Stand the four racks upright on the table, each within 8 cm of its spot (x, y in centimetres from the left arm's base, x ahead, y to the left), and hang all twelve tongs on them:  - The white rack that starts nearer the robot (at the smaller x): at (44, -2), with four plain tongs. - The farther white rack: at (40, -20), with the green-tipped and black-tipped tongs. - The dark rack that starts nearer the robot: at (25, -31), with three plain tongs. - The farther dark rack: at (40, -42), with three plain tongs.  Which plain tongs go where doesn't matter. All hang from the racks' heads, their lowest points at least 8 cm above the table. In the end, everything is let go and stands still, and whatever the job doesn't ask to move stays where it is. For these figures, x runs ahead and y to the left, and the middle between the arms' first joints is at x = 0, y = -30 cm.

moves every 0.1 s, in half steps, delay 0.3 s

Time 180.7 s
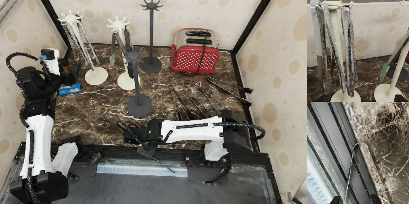C561 R496697296488599506540500592033 L420638370528513595596503472072

R517498495498500490500
R517498495499500492500
R517498495499500492500
R514500496498500493500
R510500498
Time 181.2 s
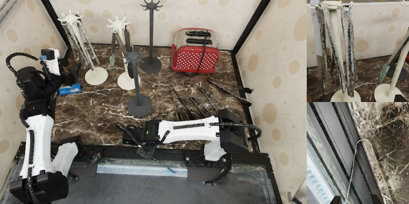C561 R497698295491600504540500592033 L420638370528513595596503472072

R506500499
hold
hold
hold
hold
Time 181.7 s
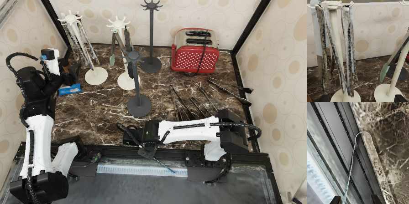C561 R499698294494600503540500592033 L420638370528513595596503472072

R495512496502508501500
R493524489503516503500
R495536483502524504500
R501546480502530504500
R504548488502526501500
R501546493502518501500
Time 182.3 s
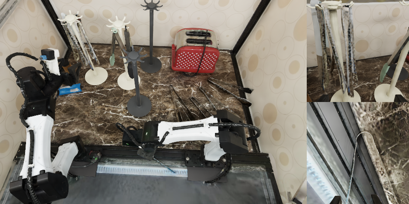C561 R498699293494600503543500590033 L420638370528513595596503472072

R497544500500512503500
R497540503502506504500
R499536504
R499524504
R502522504502502501500
